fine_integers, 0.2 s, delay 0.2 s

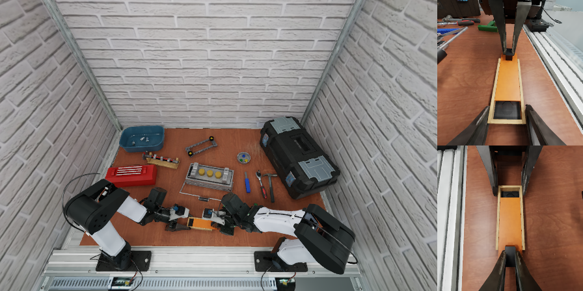R 137 -48 32, 8 63 -77, 99 -13 0, 14. L 151 67 14, -11 -88 -46, -99 12 1, 44. Camera -123 -59 886, 64 0 -77, 0 -100 1
13688,-4834,3167,-19508,-17208,-6976,1401,15083,6737,1412,14461,-16189,8640,4417

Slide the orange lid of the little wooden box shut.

13961,-3014,3147,-19484,-17097,-7069,688,15172,6740,1522,14360,-16247,8742,3699
